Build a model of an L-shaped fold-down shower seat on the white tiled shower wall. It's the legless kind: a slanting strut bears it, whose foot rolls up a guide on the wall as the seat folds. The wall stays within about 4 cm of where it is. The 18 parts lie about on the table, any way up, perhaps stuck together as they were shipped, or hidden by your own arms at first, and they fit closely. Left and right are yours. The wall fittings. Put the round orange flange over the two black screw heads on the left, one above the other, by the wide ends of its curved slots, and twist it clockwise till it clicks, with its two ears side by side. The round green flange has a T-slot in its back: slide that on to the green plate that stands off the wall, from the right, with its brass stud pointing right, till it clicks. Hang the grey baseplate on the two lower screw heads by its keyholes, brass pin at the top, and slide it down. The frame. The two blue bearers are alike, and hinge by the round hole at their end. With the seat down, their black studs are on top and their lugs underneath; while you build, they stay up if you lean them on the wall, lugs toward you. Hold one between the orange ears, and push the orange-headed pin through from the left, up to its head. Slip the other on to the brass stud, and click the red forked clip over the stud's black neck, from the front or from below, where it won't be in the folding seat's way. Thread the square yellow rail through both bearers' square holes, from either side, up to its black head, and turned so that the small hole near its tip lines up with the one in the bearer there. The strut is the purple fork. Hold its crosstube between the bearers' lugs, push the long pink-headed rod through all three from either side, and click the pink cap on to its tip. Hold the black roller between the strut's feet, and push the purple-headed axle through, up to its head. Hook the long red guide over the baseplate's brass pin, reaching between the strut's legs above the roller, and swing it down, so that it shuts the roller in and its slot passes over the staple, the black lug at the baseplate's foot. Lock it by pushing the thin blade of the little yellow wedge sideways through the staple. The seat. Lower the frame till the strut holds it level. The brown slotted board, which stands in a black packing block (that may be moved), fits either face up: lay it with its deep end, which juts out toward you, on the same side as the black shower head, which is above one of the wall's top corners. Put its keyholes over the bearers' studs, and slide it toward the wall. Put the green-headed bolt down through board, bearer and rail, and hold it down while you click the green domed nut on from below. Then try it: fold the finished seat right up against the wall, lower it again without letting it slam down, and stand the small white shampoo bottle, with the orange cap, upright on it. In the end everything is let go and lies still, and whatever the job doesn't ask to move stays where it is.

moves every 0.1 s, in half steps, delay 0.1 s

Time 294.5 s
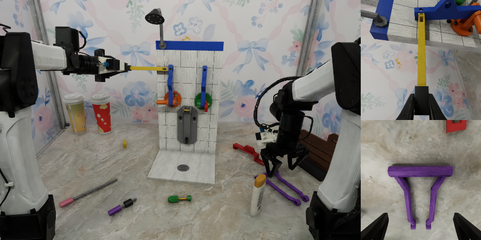C523 R580607396500600499590500544089 L454535446579517559497597476018

L514498498
L511498499
L508498499
hold
hold
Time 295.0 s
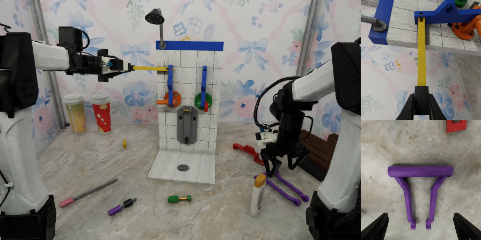C523 R580607396500600499590500544089 L455535446579517559497597476018

hold
L498498506500498500490
L496500512499494502490
L493500515500492503490
L500500513500492503490
L506500512499494502490
L510500510502494501490
L513500510502494501490
L510500510502492501490
L510500510500492500490
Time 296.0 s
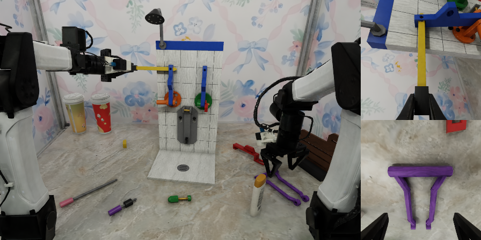C523 R580607396500600499590500544089 L459535446580517558497597476018

L508500509500492500490
L510500510500492500490
L510500510502492501490
L510500510502492501490
L510500510502492501490
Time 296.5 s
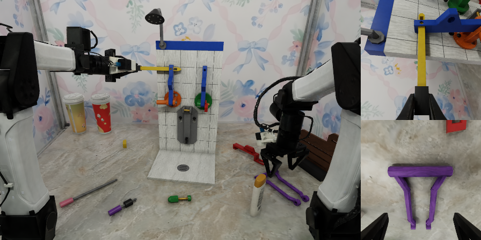C523 R580607396500600499590500544089 L462535445580517558497597476018

L508500509502492501490
L510500510502494501490
L510500510502494501490
L510500510502494501490
L511500509502492501490
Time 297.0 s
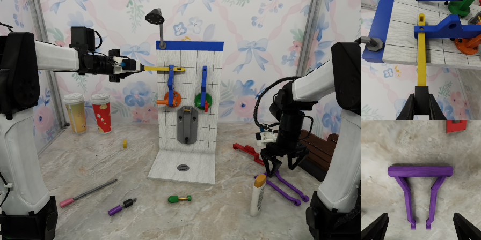C523 R580607396500600499590500544089 L466535445580517558497597476018

L511500509502492501490
L511500509502492501490
L511500509500494500490
L510500510500494500490
L510500510500494500490
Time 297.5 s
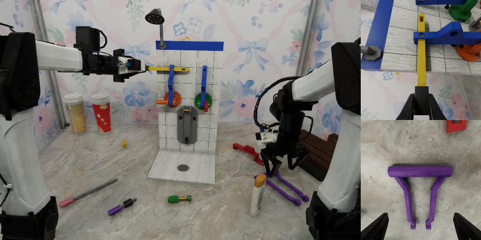C523 R580607396500600499590500544089 L470535444580517558497597476018

L511500509502494501490
L511500509502494501490
L511500509502494501490
L511500509502494501490
L511500509502492501490
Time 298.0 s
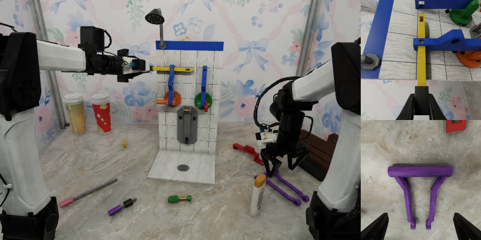C523 R580607396500600499590500544089 L473535444580517558497597475018

L511500509503492500490
L511500509503494500490
L511500509500494500490
L511500509
L513500510
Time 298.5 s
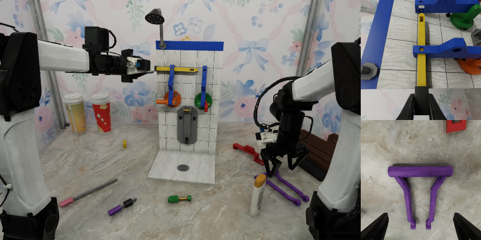C523 R580607396500600499590500544089 L477535443579517558497597475018

L513500510
L513500510
L513500510
L513500510
L507500511
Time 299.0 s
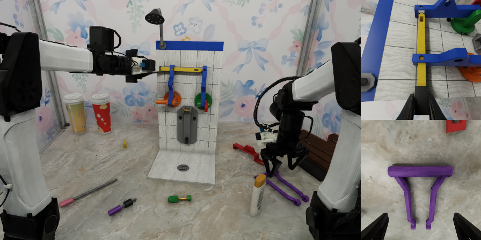C523 R580607396500600499590500544089 L480535443579518558497597475018

L501500511
L496500512
L496500512
L496500512
L497500510
L497500510
L497500510
L497500510
L497500510
L500500500500500500490
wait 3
L508500499
L517500498
L522500497
L525500497
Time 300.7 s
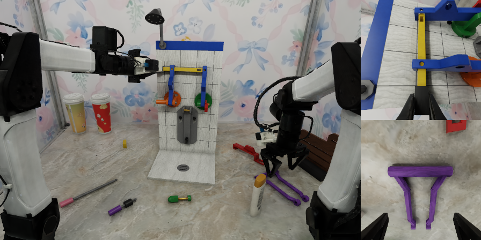C523 R580607396500600499590500544089 L483535442579518559497597475018

L517500498
L516500500
L518500499
L524500499
L518500499
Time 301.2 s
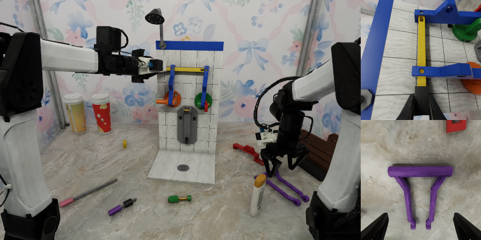C523 R580607396500600499590500544089 L486535442579518559497597475018

L513500500
L511500499500504500490
L511500499
L508500499
L504502501
L502502501500502500490
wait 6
L504500501
L506502499
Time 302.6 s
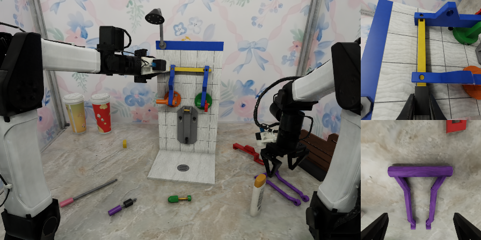C523 R580607396500600499590500544089 L487535441579518559497597475018

L512500494500504500490
L521500489501508498490
L529500482500512497490
L535500474500516497490
L533500478500514497490
L529500479500514497490
L518500484500510500490
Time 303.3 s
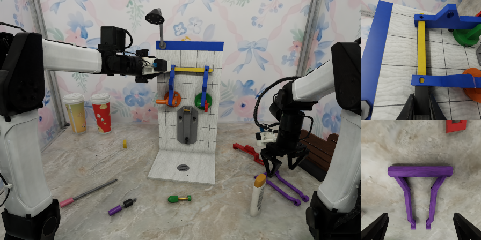C523 R580607396500600499590500544089 L488535441579518559497597475017

L511500489500506500490
L507500491500504500490
L506500492
L503500492500502500490
L497502495
L497502495500500500490
L495502496
L495502493
L495502496
L497502498
hold
L498502499
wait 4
L498500499500502500519
L498502499500502500519
L498500499500502500514
L499500494
L501500493
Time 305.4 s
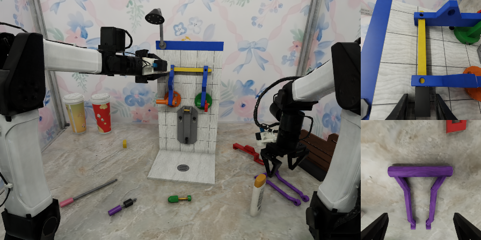C523 R580607396500600499590500544089 L487535442578517560497597476035

L502500491
L503500492
L502500494
L502500494
L501500496
L501500496
hold
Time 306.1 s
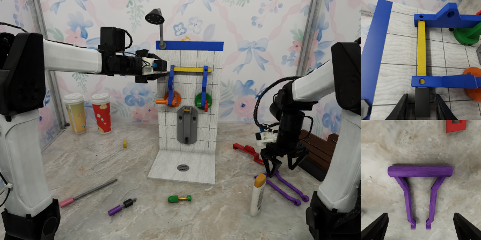C523 R580607396500600499590500544089 L488535442579517559497597476035

hold
hold
hold
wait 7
L476494486
L453492473
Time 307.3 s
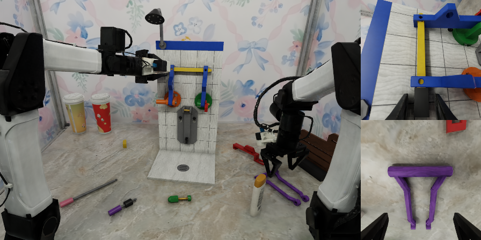C523 R580607396500600499590500544089 L487535441579518558497597475035

L435498469494494498516
L434506474487492497516
L443528491473486492509
L445548508461480488500
L442564516451474485500
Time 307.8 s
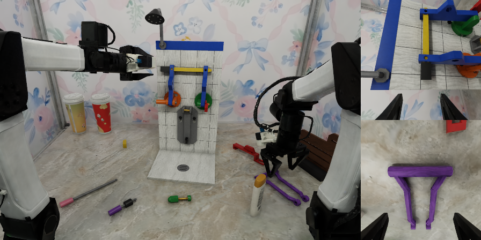C523 R580607396500600499590500544089 L474533437575519563501596471051

L437566519448470482500
L434562517449468480500
L433560514450466479500
L431558510452464477500
L433558508452462477500
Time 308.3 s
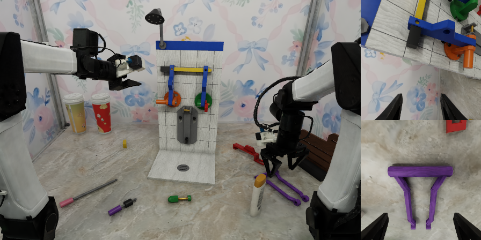C523 R580607396500600499590500544089 L462543440565530569517583448051

L432556505453462479500
L432558502455460477500
L430558498455460477500
L430560496456460475500
L431556494457458477500
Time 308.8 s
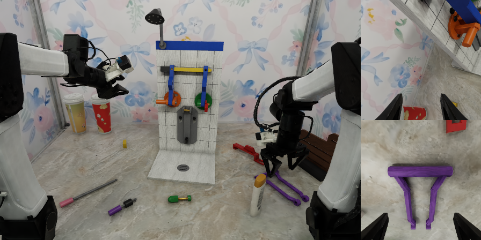C523 R580607396500600499590500544089 L449551440553541574540565435051

L432558492459458475500
L433556488459458475500
L433556485459456475500
L434556481460456476500
L435556479461456475500
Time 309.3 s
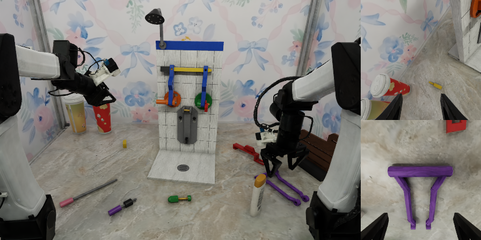C523 R580607396500600499590500544089 L437559438541552575563544436051

L436558475461456475500
L436556475463454476500
L437556471464454474500
L439554467466454476500
L439554465466452476500
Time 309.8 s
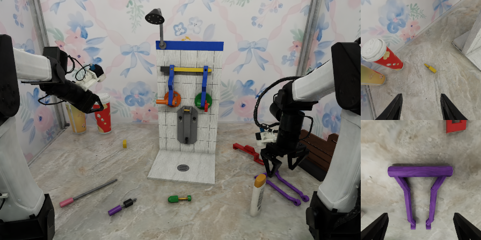C523 R580607396500600499590500544089 L425567433529562573583521449051

L442552464466452476500
L442552460467452477500
L444552458467452477500
L445552454467452477500
L447550454469450478500
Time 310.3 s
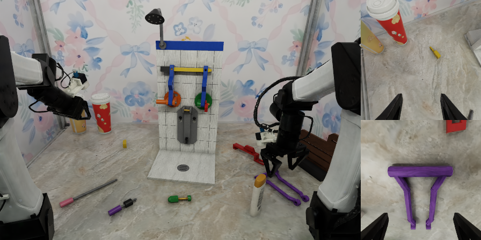C523 R580607396500600499590500544089 L414575426518572567596502471051

L448552449469450478500
L452552447470450477500
L452550445470448477500
L455548444470448479500
L457546441470448479500
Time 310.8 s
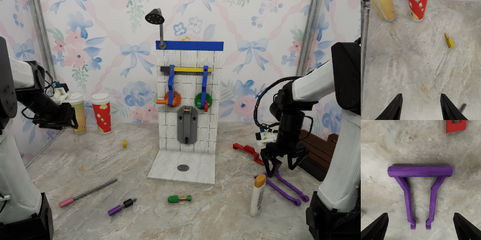C523 R580607396500600499590500544089 L405582417510580559599487501051

L459546439470448479500
L461546436470448479500
L462546435472448481500
L466544433472448481500
L468542431471446482500
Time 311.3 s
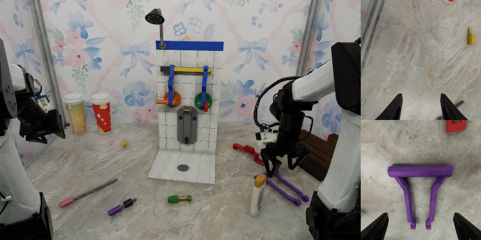C523 R580607396500600499590500544089 L397588407503587549592479533051

L470540428471446482500
L473542428471446482500
L477542423471446482500
L479540423472446483500
L481538421471446485500
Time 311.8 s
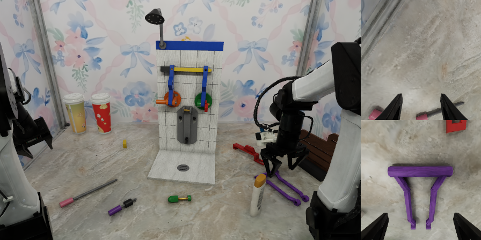C523 R580607396500600499590500544089 L392593395499593537575477562051

L483536421471444485500
L486534420471444485500
L489534417471444485500
L493532415470444487500
L496532415470446487500
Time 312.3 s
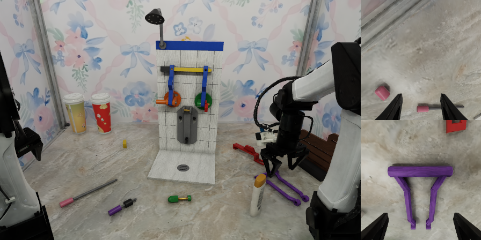C523 R580607396500600499590500544089 L389597383497597524549480585051

L498530415470446487500
L501528412467444487500
L504526414467446487500
L507522419470452489500
L510520429472458491500
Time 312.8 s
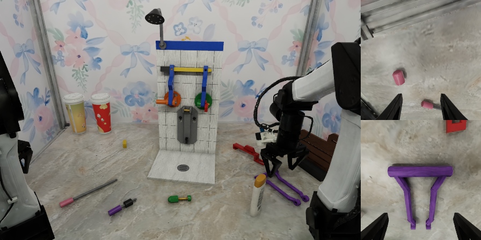C523 R580607396500600499590500544089 L387600371498599511520489597051

L510526445478470493500
L509530459481480495500
L507532465484486495500
L504528472487488497500
L499528476488490499500
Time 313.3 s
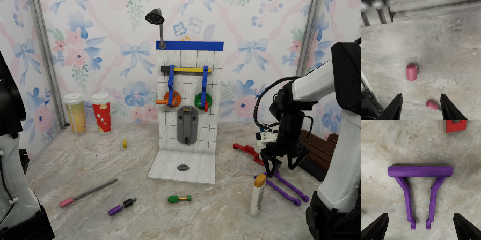C523 R580607396500600499590500544089 L389603366500600506508495600051

L500530477487490497500
L500530477487490497500
L499526479487492497500
L502522478487494497500
L500518480487494497500
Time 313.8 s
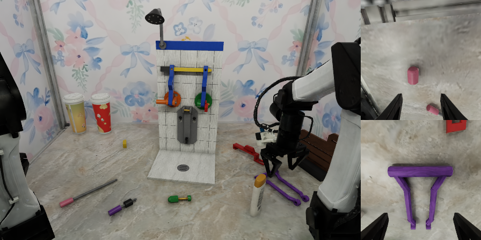C523 R580607396500600499590500544089 L388605366499600505505495600051

L503516480487494497500
L503516480488494496500
L503516480488496496500
L505514481488496496500
L504510485491498498500
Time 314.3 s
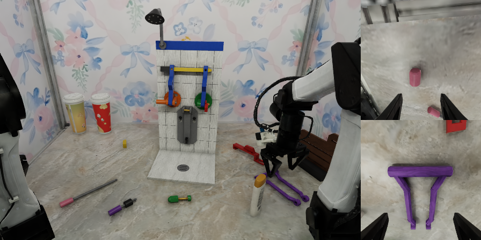C523 R580607396500600499590500544089 L388607364500600502504498600051

L503504490
L505502494
L502500497
hold
hold
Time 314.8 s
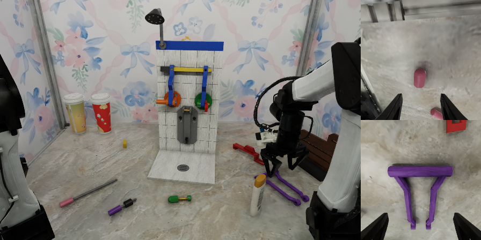C523 R580607396500600499590500544089 L388607363500600500503500600051

hold
hold
R497514500 L501516498501506498500
R496530502 L501530498501510498500
R497530500 L501528498503508500500
R497536498 L496528505504510501500
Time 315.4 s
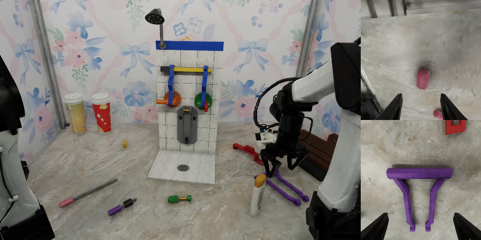C523 R580609396501600499590500544089 L390611361503600497504503600051

R497534500500498500500 L490524510508510503500
R497532500 L490526510508510503500
R497532500 L491524511508508503500
R497528500 L490520513506506505500
R497526500 L490518515506506505500
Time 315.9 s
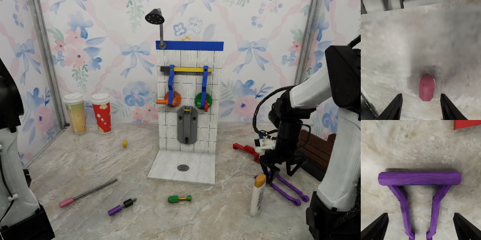C523 R580614396501600499590500544089 L390616360502600498507502600051

R498524499 L492516514508506503500
R497522498 L492514514506504502500
R497522498 L493512512506504502500
R498518496 L493508512506504502500
R498514496 L494506511505504504500
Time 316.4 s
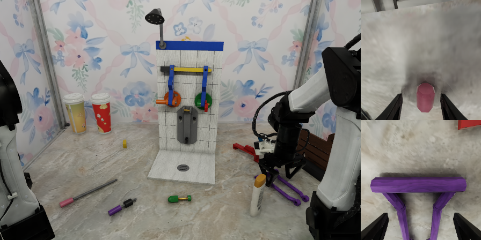C523 R580617397501600500590500543089 L390618361502600498507502600051

R498510496 L494502511505504504500
R497508495 L495502509504504501500
R498508493 L495500509
R498508493 L495500509
R498508493 L497500508
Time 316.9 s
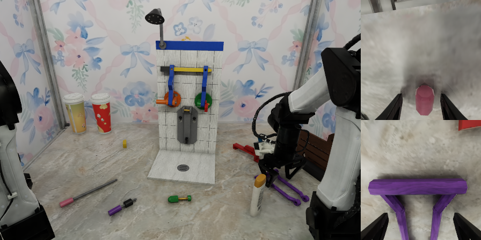C523 R580618397501600500590500543089 L389619361502600499508501600051

R498506496 L497498508
L498498506
L499498504
hold
hold
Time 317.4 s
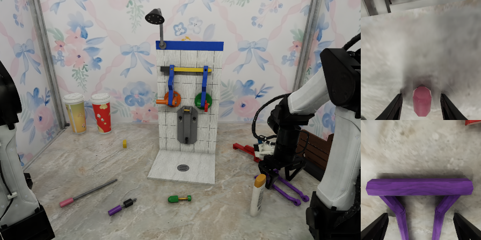C523 R580618396501600499590500544089 L389619362501600500509500600051

hold
R498500499500500500460 L497498500500500503460
R498500499500500500460 L497498500500500503460
R500500500500500500479 L497500500500500503478
R500498500500502500491 L498500499500500500491
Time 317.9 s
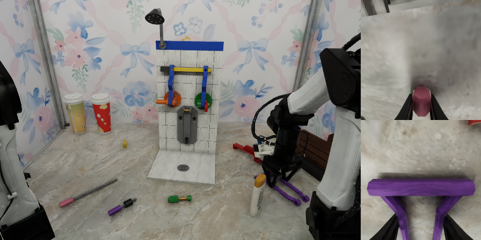C523 R579618396501600499590500544058 L389619362501600500509499600020

R500498500500502500491 L498498499499500502491
R500498500500502500491 L498500499500500500491
L498500499
hold
L500500500
hold
L501478498
L501456498
L503444505500506500490
L507440511500514500490
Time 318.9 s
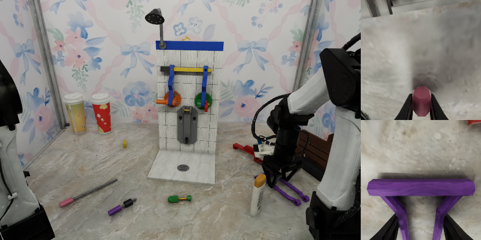C523 R579618396501600499590500544058 L388615363500600501510499600020

L516462515498528499490
L526480518497542498490
L529490525497550498490
L525490530498554499490
L522490533497556500490
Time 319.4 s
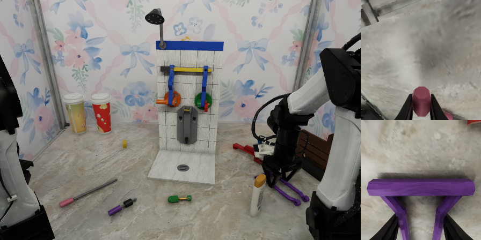C523 R579618396501600499590500544058 L391610367500600501532499595020

L524494534497556500490
L525496533497556500490
L524496531497556500490
L524496531497556500490
L525496533497558500490
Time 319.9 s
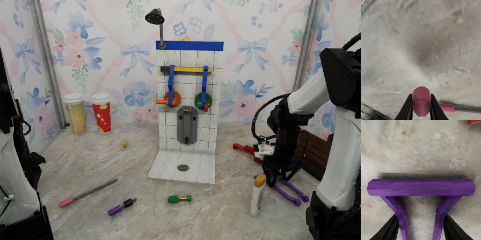C523 R579618396501600499590500544058 L395609373500600501562499578020

L527496531497558500490
L528496529497558500490
L529496531497556500490
L531498529499556502490
L531498529499556502490
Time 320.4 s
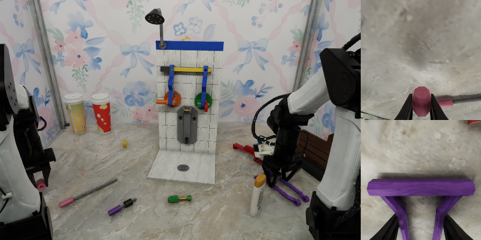C523 R579618396501600499590500544058 L401609379501600501585499552020

L532498528499558502490
L532496530499558502490
L534496532499558502490
L535496530500556500490
L536498528500556500490
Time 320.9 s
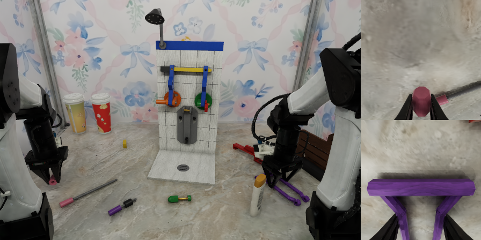C523 R579618396501600498590500544058 L407609385500600501598500519020

L539498525498556499490
L540498527499558502490
L541498525500558500490
L543498523500558500490
L543500523498556499490
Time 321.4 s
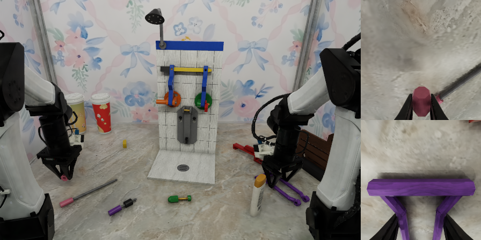C523 R579618396501600498590500544058 L414609389500600500599500484020

L544498525500556500490
L545498523500556500490
L548498520500558500490
R500478503 L548500520500558500490
R500456503 L549500518499558502490
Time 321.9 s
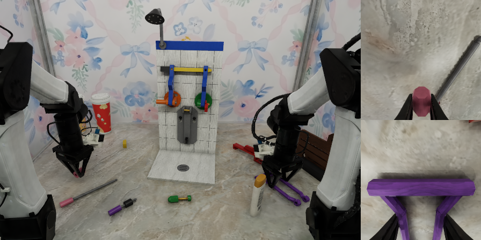C523 R579618396501600498590500544058 L423609393500600501587501451020

R494432511504500495490 L548500517497556500490
R489420514506500489490 L549500515500556500490
R478420518508504483490 L544500512498550499490
R474426517509506479490 L541500509498546499490
R475428519510510475490 L540500511498542499490
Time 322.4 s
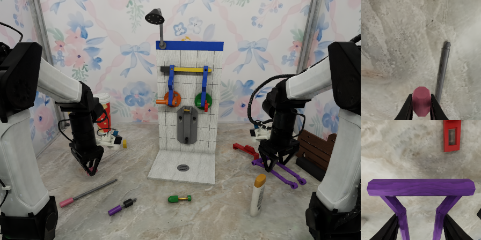C523 R575603401505600505589493545058 L431609395499600501567501426020

R490452510508512481490 L528500507498530499490
R490450510510514480490 L530500503498530499490
R488444509513514480490 L532500505498532499490
R474426517519512479490 L539500505498536499490
R482442516517510485490 L530502503498528499490
